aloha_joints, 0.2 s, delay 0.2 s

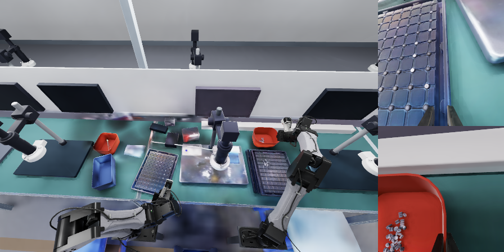R joints -27 137 118 -43 -18 -21, 538 -516 71, 55 8 -83, -1 -99 -10, 3. L joints -68 67 9 -3 -47 -37, 190 174 22, 80 -3 -59, -20 -95 -22, 15. Camera -44 27 890, 62 4 -78, 5 -100 -1
[-1.185, 1.165, 0.160, -0.058, -0.816, -0.654, 0.16, -0.473, 2.387, 2.064, -0.743, -0.321, -0.370, 0.04]

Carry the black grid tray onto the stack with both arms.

[-1.185, 1.165, 0.160, -0.058, -0.816, -0.654, 0.00, -0.463, 2.395, 2.072, -0.745, -0.328, -0.369, 0.00]
